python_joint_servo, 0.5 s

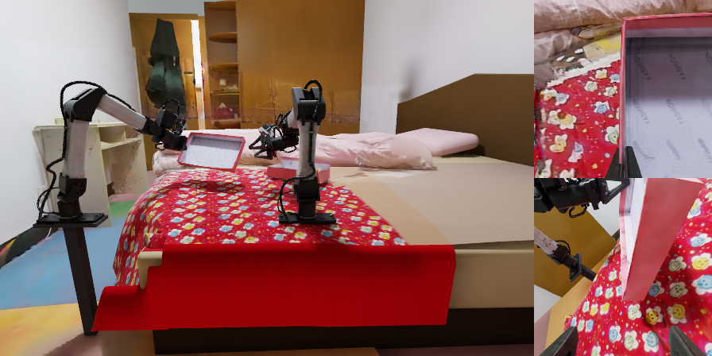R joints 6 87 57 -26 -69 -13, 306 -220 188, 10 95 -30, 73 -28 -63, 69. L joints -40 103 71 3 -19 -7, 433 114 185, 84 -28 -46, -34 -94 -5, 2. Camera -961 -251 404, 97 -2 -26, -2 -100 0
right.servo_j([0.101, 1.527, 0.997, -0.458, -1.204, -0.235])
right.gripper.move(0.069)
left.servo_j([-0.703, 1.796, 1.241, 0.046, -0.336, -0.121])
left.gripper.move(0.002)

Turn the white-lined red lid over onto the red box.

right.gripper.move(0.070)
left.servo_j([-0.703, 1.788, 1.254, 0.115, -0.329, -0.129])
left.gripper.move(0.000)
